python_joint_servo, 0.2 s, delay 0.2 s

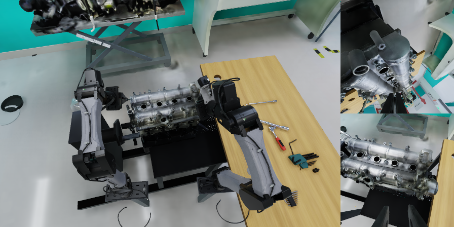R joints 18 64 94 -71 -5 -3, 253 -128 373, 67 32 -67, 41 -91 -3, 27. L joints 8 90 98 -72 30 -80, 362 199 284, 45 -43 -78, 86 -3 51, 5. Camera -148 4 981, 51 -2 -86, -7 -100 -2
right.servo_j([0.319, 1.119, 1.636, -1.240, -0.086, -0.045])
right.gripper.move(0.027)
left.servo_j([0.137, 1.564, 1.717, -1.252, 0.520, -1.401])
left.gripper.move(0.005)

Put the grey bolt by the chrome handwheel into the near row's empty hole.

right.servo_j([0.469, 1.283, 1.775, -0.953, -0.225, -0.113])
left.servo_j([-0.138, 1.563, 1.906, -1.188, 0.761, -1.728])
left.gripper.move(0.000)
